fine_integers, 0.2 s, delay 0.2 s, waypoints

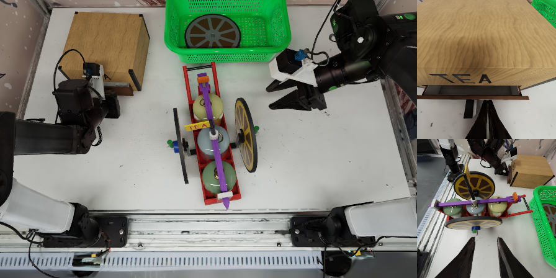R 269 -139 218, -6 76 -65, 100 8 0, 34. L 381 290 39, 80 -5 -60, -5 -100 0, 0. Camera -1 0 700, 34 0 -94, 0 -100 0
26876,-13929,21769,-16307,-17649,-7565,3367,38076,28988,3896,27851,-747,13935,0

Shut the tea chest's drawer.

26957,-13889,21817,-16313,-17691,-7468,3370,37974,28998,3923,27830,-873,13855,0
